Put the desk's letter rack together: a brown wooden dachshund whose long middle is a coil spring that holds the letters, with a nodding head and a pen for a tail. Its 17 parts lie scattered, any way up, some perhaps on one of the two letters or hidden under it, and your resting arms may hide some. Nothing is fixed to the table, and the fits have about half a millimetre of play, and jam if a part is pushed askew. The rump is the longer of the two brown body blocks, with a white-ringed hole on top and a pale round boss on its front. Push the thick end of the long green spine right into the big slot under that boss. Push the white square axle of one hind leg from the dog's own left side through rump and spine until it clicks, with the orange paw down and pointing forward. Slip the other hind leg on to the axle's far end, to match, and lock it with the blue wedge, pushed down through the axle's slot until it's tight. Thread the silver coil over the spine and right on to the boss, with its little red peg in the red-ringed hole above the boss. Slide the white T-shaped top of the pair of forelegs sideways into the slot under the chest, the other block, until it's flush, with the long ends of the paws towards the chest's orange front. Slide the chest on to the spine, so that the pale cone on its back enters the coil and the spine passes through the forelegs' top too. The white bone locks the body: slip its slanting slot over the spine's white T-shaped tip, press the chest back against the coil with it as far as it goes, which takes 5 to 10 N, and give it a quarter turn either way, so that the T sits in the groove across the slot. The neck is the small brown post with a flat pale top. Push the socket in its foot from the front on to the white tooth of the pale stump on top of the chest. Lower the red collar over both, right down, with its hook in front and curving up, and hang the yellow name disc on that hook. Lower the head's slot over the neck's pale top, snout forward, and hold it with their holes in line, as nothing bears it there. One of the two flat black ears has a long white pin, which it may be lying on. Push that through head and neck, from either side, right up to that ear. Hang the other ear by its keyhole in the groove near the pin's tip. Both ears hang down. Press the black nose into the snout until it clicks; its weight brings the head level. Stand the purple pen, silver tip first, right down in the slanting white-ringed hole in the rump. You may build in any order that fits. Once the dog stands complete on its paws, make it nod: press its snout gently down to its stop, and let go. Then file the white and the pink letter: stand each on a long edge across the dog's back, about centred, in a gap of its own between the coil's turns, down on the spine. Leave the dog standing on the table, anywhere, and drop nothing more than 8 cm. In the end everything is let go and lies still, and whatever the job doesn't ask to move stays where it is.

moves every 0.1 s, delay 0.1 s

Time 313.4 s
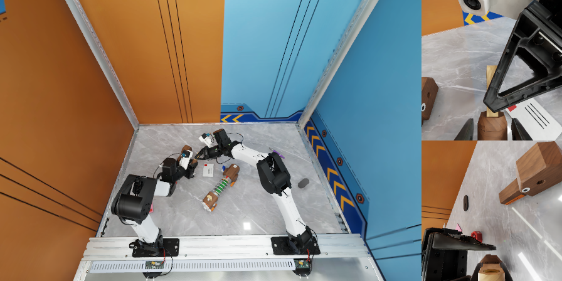C552 R476701381412547496540580545018 L476705377558536573580495440038

L489496488
L484494481497500500500
R500498499501500500490 L481496475495501500500
R502493491503500497490 L476498477491500500500
R505488483505501494490 L473500480486499499500
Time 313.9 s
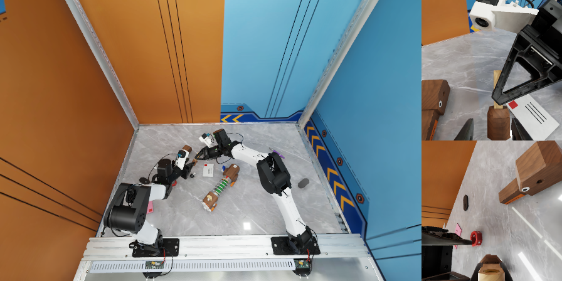C552 R477701380412547496541580544018 L470697374556533576581497442038

R512479465509503488490 L470501489480497498500
R519466449514504483490 L470500495475495496500
R516451438522501481490 L474495498473494496500
R512445437527499481490 L476494494471493495500
R506452437530497482490 L483496482469493497500
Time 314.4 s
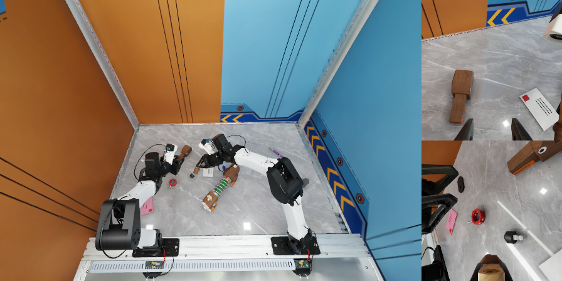C552 R479690360421562503553565555018 L457689376549544575586487451038

R504466437529496482490 L488498473467492499500
R506486437529497481490 L493500461467491503500
R508499437529499481490 L494501454468490508500
R516516439528503482490 L494503445469490513500
R520524444528507484490 L493503439470491516500
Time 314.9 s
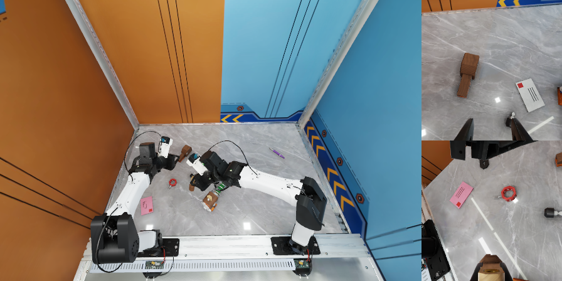C552 R477683328433573515553532579018 L455681368540565565591481463038

R526525459527509489490 L488503435472491519500
R527519474527511495490 L483502433474492520500
R526505499522512500490 L480503437477493520500
R523493518517512504490 L478503442480493518500
R515483526512511507490 L481505454483494514500
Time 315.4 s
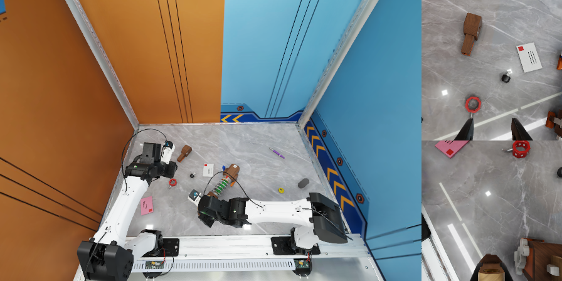C552 R486696310445576534555503583018 L453675349521583552595495470038

R512483523509508507490 L484506464486495511500
R508486517507506505490 L488506476489496507500
R507490512506504504490 L491506483492496504500
R506491509505503503490 L493504488494497502500
R506492508504503503490 L495503490495497501500
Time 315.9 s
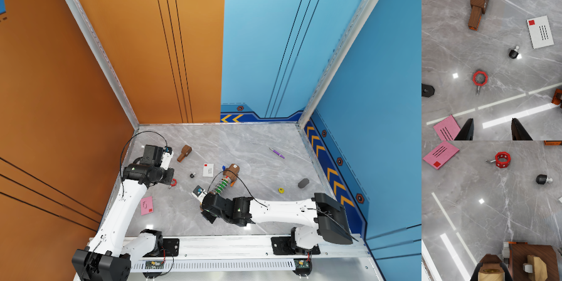C552 R488694314444573539558502581018 L451676343512588545596500473038

R506491508504504503490 L496503491495497501500
R506491508504504503490 L497502491495498501500
R505492507504503502490 L497502493496498500500
R503494505503502502490 L498501496
R501498503 L499502498
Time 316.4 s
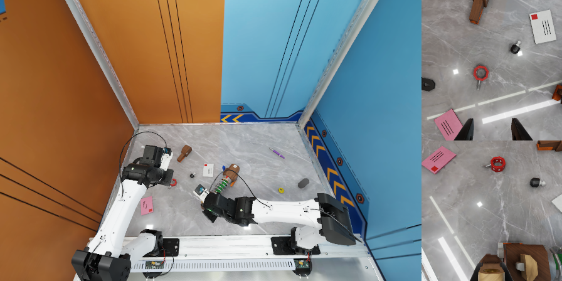C552 R489692316443570543560501580018 L450676340511590542597500474038

hold
hold
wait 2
R502501501
R503500502
R507501506
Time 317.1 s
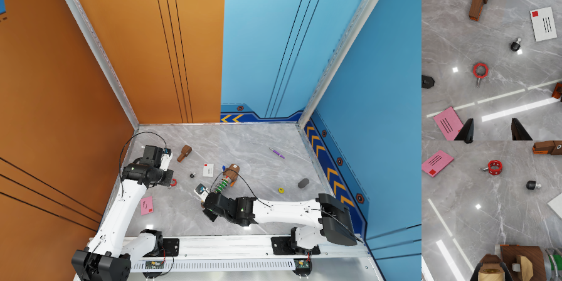C552 R489692317443570544561500579018 L450677340511590541597500475038

R509500508
R508499507
R504498504
R501498501
hold
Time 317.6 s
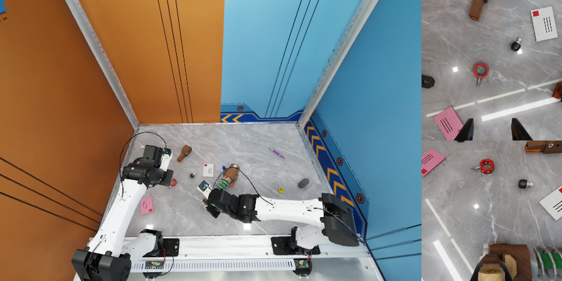C552 R492692321444570545562499579018 L450677340511590541597500475038

R499500497
R498500496
R499499497
R499499498
hold
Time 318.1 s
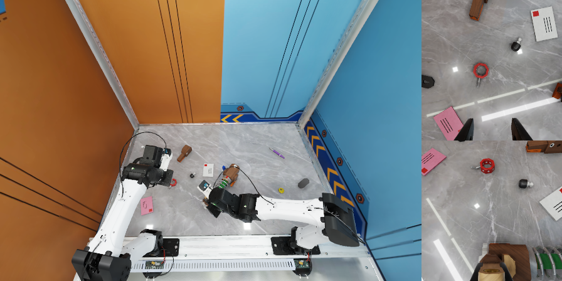C552 R492692320443570544561500579018 L450677340511590541597500475038

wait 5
R501500501
hold
R501500502
R501500502
R501500501
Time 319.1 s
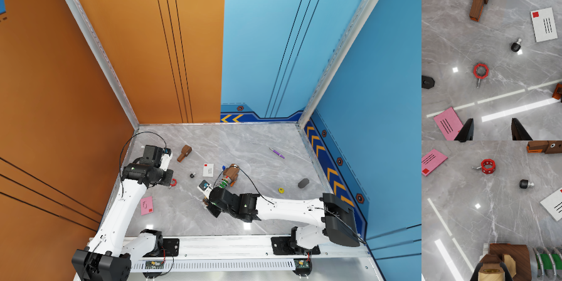C552 R492692321443570543561500580018 L450677340511590542597500475038

R501500500
R501500500
hold
R501500501
hold
R501501502
hold
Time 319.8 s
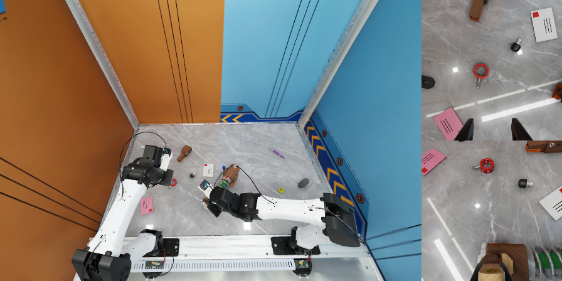C552 R493692321443570543561500580018 L450677340511590542597500475038

R500501502
R500501501
R502501502
R503502504
R505502507501501499490
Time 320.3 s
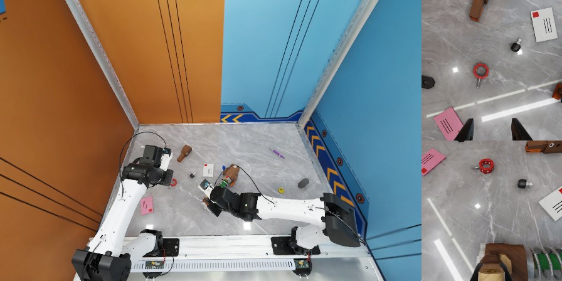C552 R493692322443570543561501580018 L450677340511590542597500475038

R506502508
R506502506
R506502507501502498490
R506502506501502498490
R505502505501502498490
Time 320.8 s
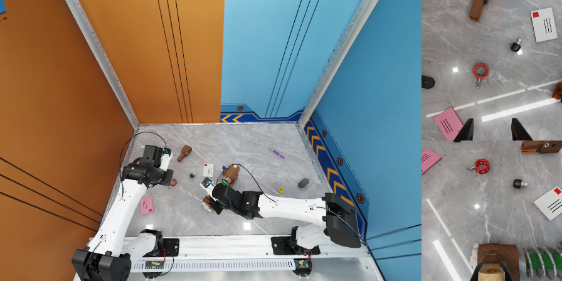C552 R495692324443570544561500579018 L450677340511590542597500475038

R505503505501502498490
R505502505501502498490
R503502503
R502502502501501499490
R502502502
R502502502
R502502502
R502502502
R502502502
R502502502
R502502502
R502502502
R502502502
R502502502
R502502502
R502502501
R502501501
R502501501
R502502501
R502502501
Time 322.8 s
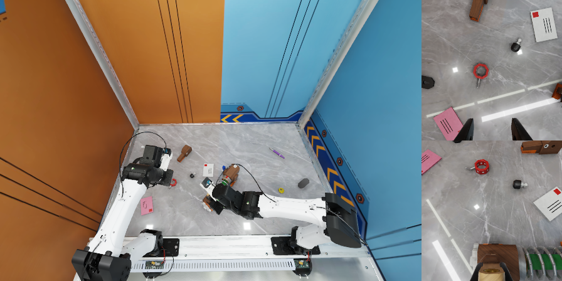C552 R495692324443569544561500579018 L450677340511590542597500475038

R502502501500501499514
R502502501500501499514
R502502501500500499512
R498500497498498500500
R498500497498498500500
R498500497497498500500
R498498494498498501500 L500502501500502501506
R498495493498498502500 L499505503499505502506
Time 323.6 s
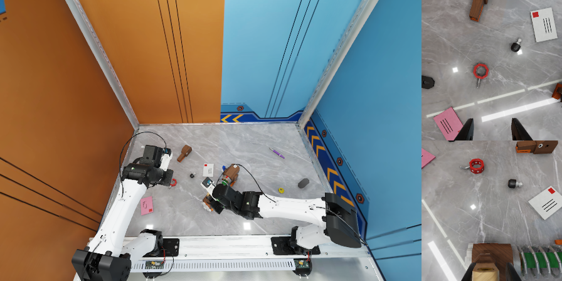C552 R496693325445569546562498578030 L450677340511590542597500475039

R502487489498498502500 L498511507497512504508
R507481486498498502500 L498516511496518506505
R521475490498500501500 L498520513495524507508
R531471497499503501500 L498521515496529508505
R547477514498508498500 L497521515497532507508
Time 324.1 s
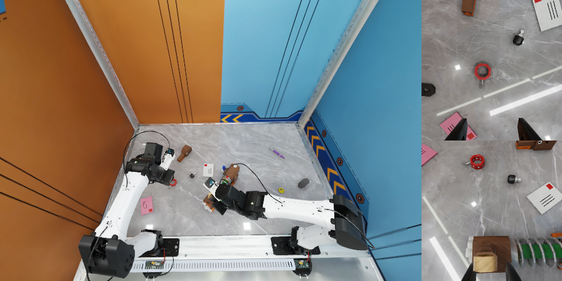C552 R501688323445571545562498578030 L448684344512594532591503458053

R559487530496513495500 L497521515497534506505
R567500536494515491500 L497521514498535504508
R568507531492513490500 L497522513498535503506
R567509522490512492500 L497524511498535502500
R568508518490511494500 L497525510498535500500
